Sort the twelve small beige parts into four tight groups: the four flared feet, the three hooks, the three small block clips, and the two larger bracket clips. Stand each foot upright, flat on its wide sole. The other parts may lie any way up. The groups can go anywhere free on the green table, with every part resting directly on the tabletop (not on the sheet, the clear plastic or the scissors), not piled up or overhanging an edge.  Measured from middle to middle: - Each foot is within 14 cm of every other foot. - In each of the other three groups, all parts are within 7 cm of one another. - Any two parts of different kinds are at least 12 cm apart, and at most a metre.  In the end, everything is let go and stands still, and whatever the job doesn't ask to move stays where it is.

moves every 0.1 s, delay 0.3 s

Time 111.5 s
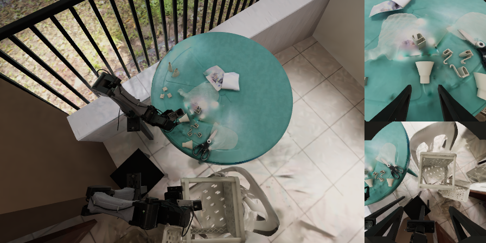C574 R502721223544590506511502401092 L494783333565571527538501407053

L503508502
L506514504
L505515503
L503516503499500501500
L500517502
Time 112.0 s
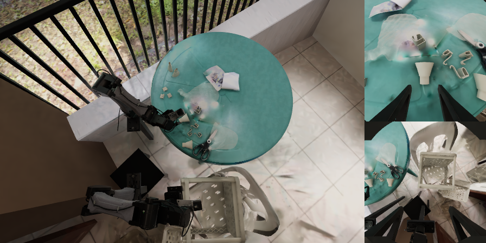C574 R502721223544590506511502401092 L495784333565571527538501407053

L498518504
L496518504
L496516503
L496516503
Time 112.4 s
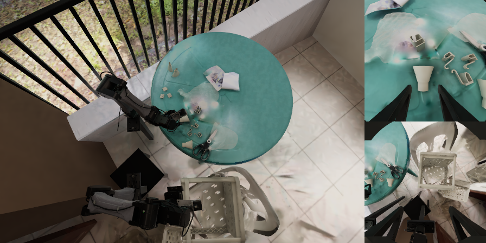C574 R502721223544590506511502401092 L498787333565571527539500408053

L495514503
L495514504
L495515504
L494514504
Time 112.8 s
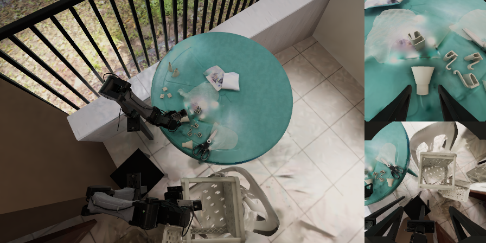C574 R502721223544590506511502401092 L499790334565571527539499408053

L492512503
L492509503
L492508503
L491509504
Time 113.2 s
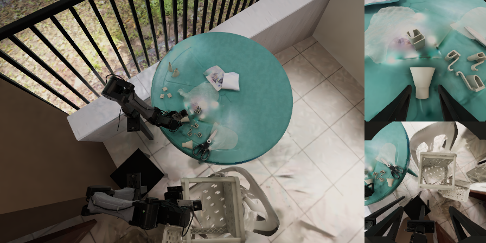C574 R502721223544590506511502401092 L500792334565571527539499408053

L490510504502500503500
L491508503
L495505502
hold
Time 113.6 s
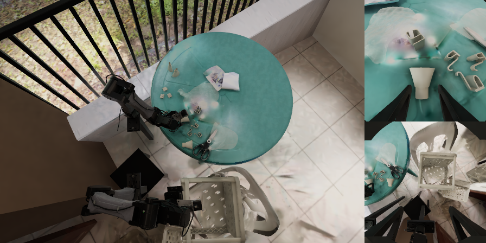C574 R502721223544590506511502401092 L499792334565571526538499408053

hold
hold
L500500500500500500460
L500500500500500499460
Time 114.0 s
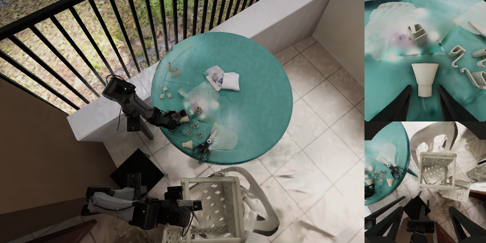C574 R502721223544590506511502401092 L498794335564572527538501408053

L500499500500500499467
L500499500500500499478
L500499501500500500478
L500499501500499500478
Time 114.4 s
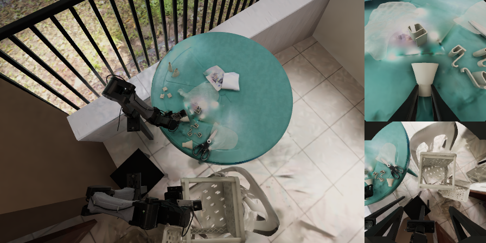C574 R502721223544590506511502401092 L498794335564572527538500408024

L500485500500500501490
L500470500
L500449500502504507490
L502434498503508512490
L497434505505512520490
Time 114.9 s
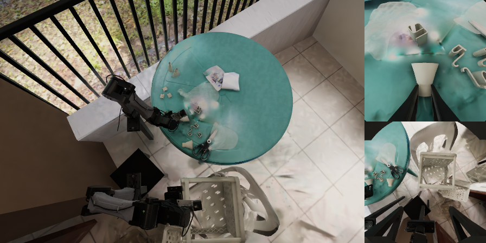C574 R502721223544590506511502401092 L497793335564572527538501408024

L486444514507514528490
L477466527508515531490
L473479534507516530490
L472490534505515527490
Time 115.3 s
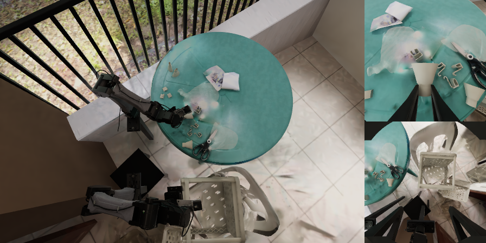C574 R502721223544590506511502401092 L503771334563573525534503406024

L476494533504516525490
L483494532502517522490
L487497532501516520490
L488499533501516520490
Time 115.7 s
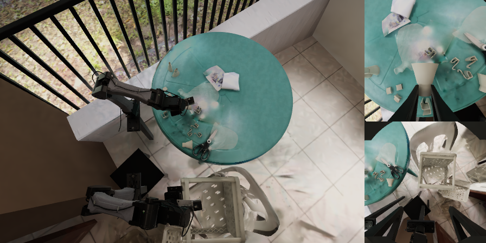C574 R502721223544590506511502401092 L499763347546585526523517404024

L489498533501517520490
L491497532500517518490
L491496533500516518490
L490496533500516518490
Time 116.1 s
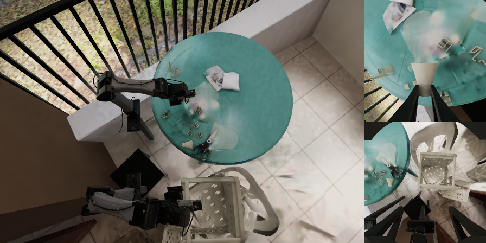C574 R502721223544590506511502401092 L497762361532591527511525404024

L491496532499515518490
L490497533499515518490
L489496534499515518490
L488497533499514518490
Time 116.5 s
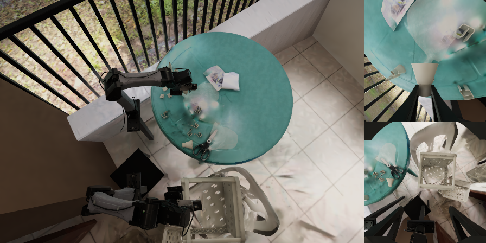C574 R502721223544590506511502401092 L496762375520594527496529404024

L488496535500514518490
L487496537500514519490
L486496537501513519490
L485496538501513520490
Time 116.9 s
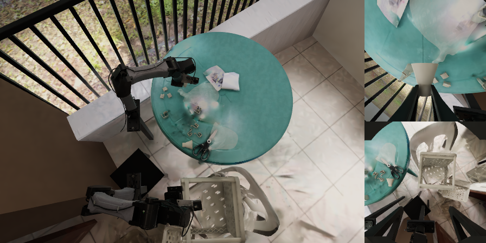C574 R502721223544590506511502401092 L496762387509596527481529406024

L484496538501512521490
L484496537501512520490
L483496538501511521490
L482496538500512522490
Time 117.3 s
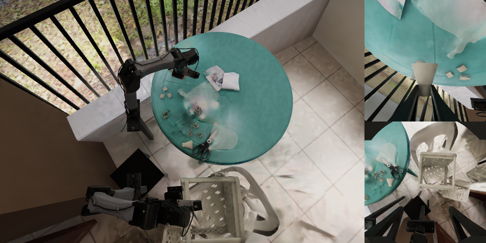C574 R502721223544590506511502401092 L495762401498595530467528410024

L483495537500511521490
L482496537500511522490
L480496537500511522490
L481496536500511522490
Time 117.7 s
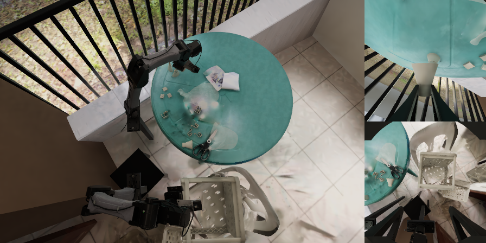C574 R502721223544590506511502401092 L495762415487592536454526415024

L480502537499511523490
L480506537499511524490
L481509534499510523490
L481520525499510523490
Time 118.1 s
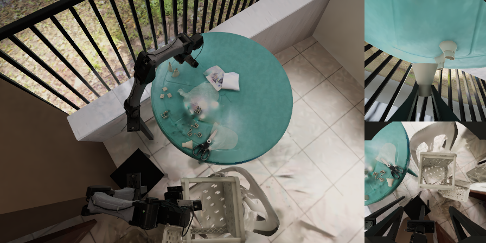C574 R502721223544590506511502401092 L494761429477588542443522421024

L482527518499510523490
L486531514500510521490
L489525510500507516490
L491525506500505512490
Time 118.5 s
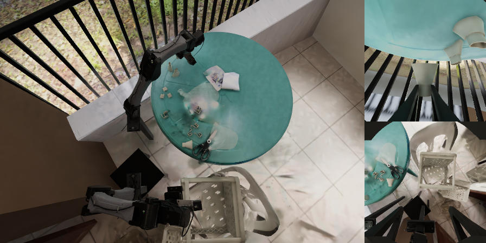C574 R502721223544590506511502401092 L491766440466582546433513427024

L493521503500504509490
L493522501500503508490
L495520500499503507490
L495518500499502506490
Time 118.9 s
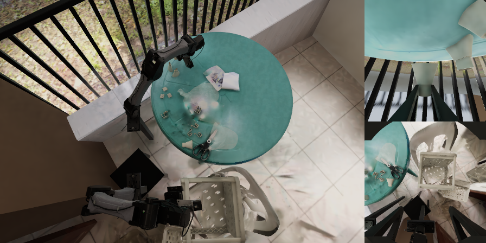C574 R502721223544590506511502401092 L489774443459576550427505432024

L495516500499502506490
L494516498498501506490
L494516498497501506490
L493516497497500506490
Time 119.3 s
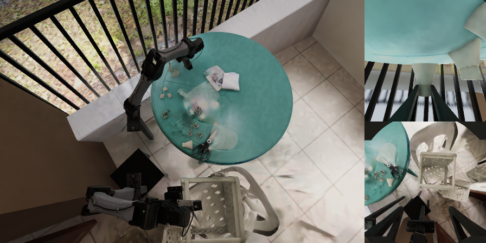C574 R502721223544590506511502401092 L489778444458574552425505434024

L493517496497500506490
L492514496497500506490
L492511496497500505490
L493508496497500505490
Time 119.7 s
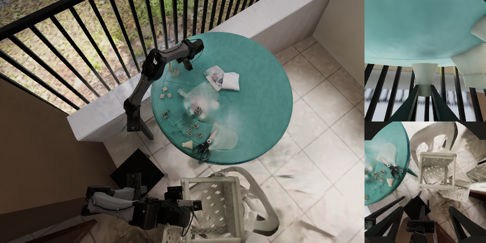C574 R502721223544590506511502401092 L489781445458574553425505434024

L493507496497500505490
L493506496497500505490
L493506496497500505490
L493506496497500505490
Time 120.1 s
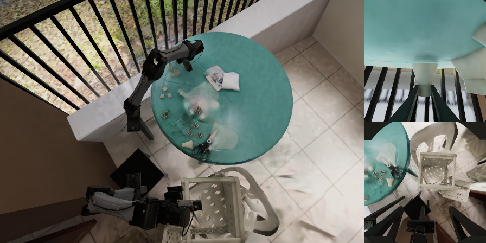C574 R502721223544590506511502401092 L489783445458574553425504434024

L494504496497500504490
L494501496498500504490
L496499497498501503490
L497499498
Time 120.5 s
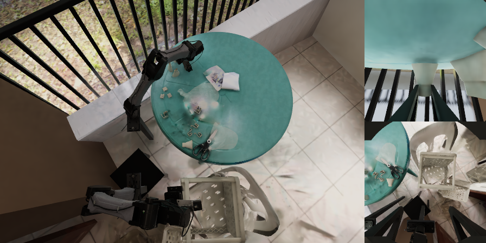C574 R502721223544590506511502401092 L489784444457573552425503434024

L498499499
hold
hold
hold
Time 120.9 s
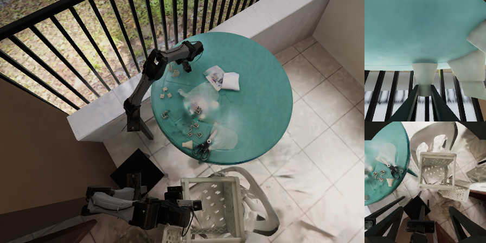C574 R502721223544590506511502401092 L487784444455573551424499435024

hold
L500499500500500499526
L501499500501499499526
L501499500501500499521
L502498500
L501498501
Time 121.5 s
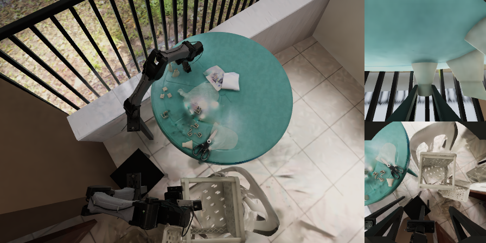C574 R502721223544590506511502401092 L487785443455573551424498435037

L502496502
L503480494501498497500
L504464487501497497500
L506457474502489493500
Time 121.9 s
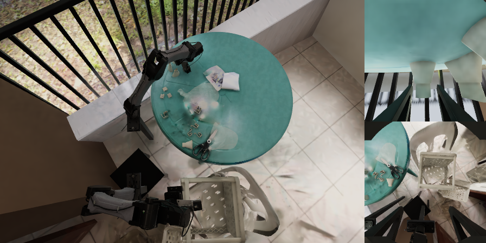C574 R502721223544590506511502401092 L487785443454573550424497435048

L510452464503483489500
L511460455503478486500
L509471449501475485500
L506482446500473485500
L505487445499471484500
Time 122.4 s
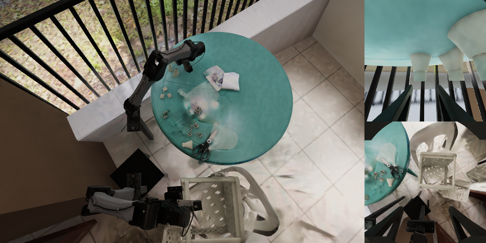C574 R502721223544590506511502401092 L489778438452574548430501429048

L507488445500471483500
L508488445500470482500
L508489444500470483500
L507492443499470484500
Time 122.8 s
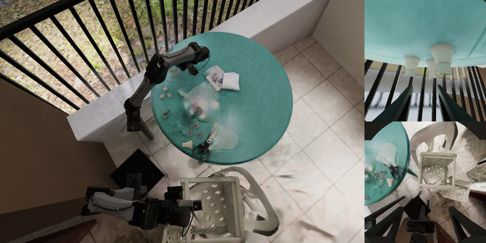C574 R502721223544590506511502401092 L492775424451578538448509415048

L507494442498470485500
L508494443498470485500
L510494444499469484506
L512493445499469484506
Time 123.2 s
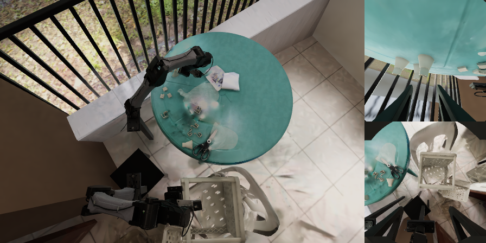C574 R502721223544590506511502401092 L495775410454584529472517406048

L515494445498469484505
L519494447498469484500
L522495448498469483500
L524496449499469483500
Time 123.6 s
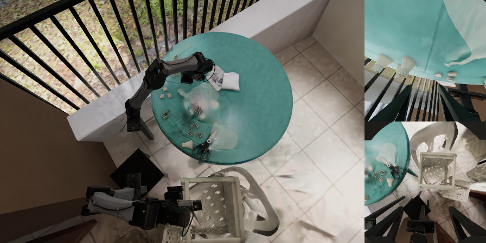C574 R502721223544590506511502401092 L498775396459589519498520402054

L527496450499469482500
L531495452499469482500
L532495453499469481506
L532495453498469481506
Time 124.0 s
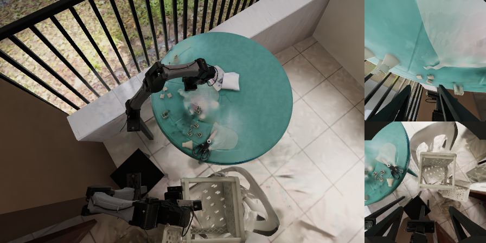C574 R502721223544590506511502401092 L503776382465593511524521405055

L532495453498469481500
L534495454498470481500
L527494466498476484500
L526496470497478485500
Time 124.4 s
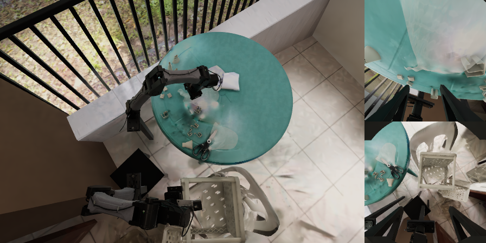C574 R502721223544590506511502401092 L510777370475597506549519415061

L525496473497479486500
L525496473497481486500
L522494475497485488500
L520496481497488489500
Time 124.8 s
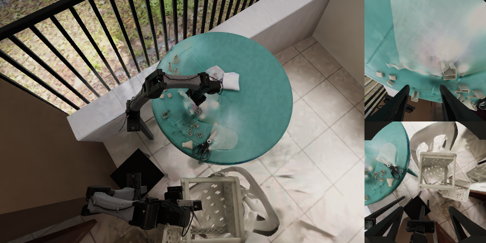C574 R502721223544590506511502401092 L516778361484599504568514428061

L519497486497490490500
L517499489497491491500
L516500488496493492500
L515501488496494492500
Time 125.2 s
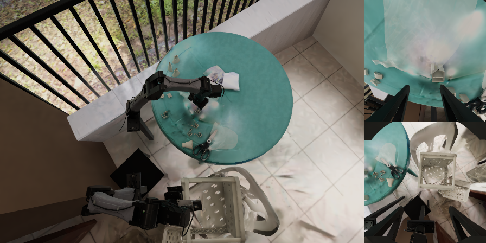C574 R502721223544590506511502401092 L520780356490599504577510437061

L514503487496495493500
L514504487496495493500
L514502488496496494500
L512500489496497495500
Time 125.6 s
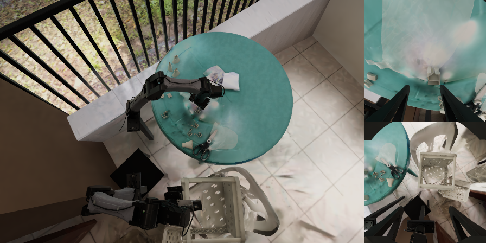C574 R502721223544590506511502401092 L522781356493600504581508441061

L510500489496497495500
L509499489496498496500
L509500489496498496500
L508499490496499496500
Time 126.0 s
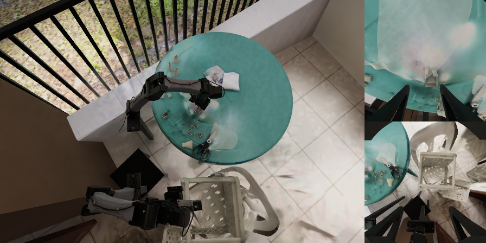C574 R502721223544590506511502401092 L523782355495600504582506443061

L507499491497499497500
L505499494498499498500
L503499497
L502499500
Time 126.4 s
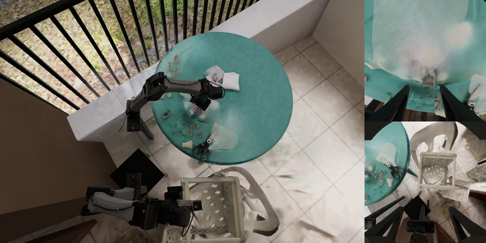C574 R502721223544590506511502401092 L525782354497600502583503444061

hold
hold
hold
hold
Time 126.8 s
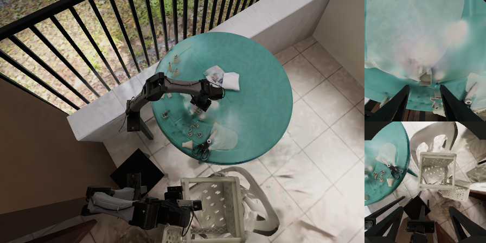C574 R502721223544590506511502401092 L526782353498600500583501445061

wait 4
L500502499506500495500
L499504498512500491500
L497506497518500488496
L501500498522500484500
L507495502524499480500
L508495506524498479500
L508496508525497479500
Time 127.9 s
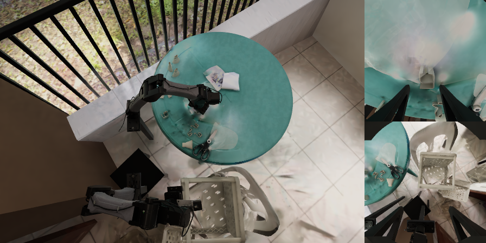C574 R502721223544590506511502401092 L523786350502600508582503443059

L509497509525497479500
L510499509520497482500
L510498509515497485500
L510495510511497488500
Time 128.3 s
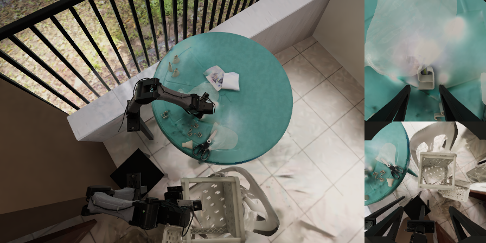C574 R502721223544590506511502401092 L522789348515595528582504442058

L507496510508497491500
L504499508506498493500
L502503508505498495500
L500505508505498497500
